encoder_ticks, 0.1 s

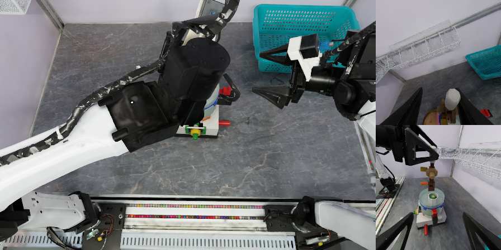R joints -2 75 55 -17 -73 -41, 311 -156 269, 28 95 -16, 96 -27 8, 89. L joints -61 88 84 -16 -57 3, 330 6 358, 98 -4 -20, -11 -93 -34, 60. Camera 5 -2 693, 38 3 -92, 1 -100 -3
2029,2907,2678,1855,1215,1584,89,1359,3053,3007,1864,1399,2081,60

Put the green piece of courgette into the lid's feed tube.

1944,2869,2647,1688,1241,1470,95,1359,3053,3007,1864,1399,2081,60
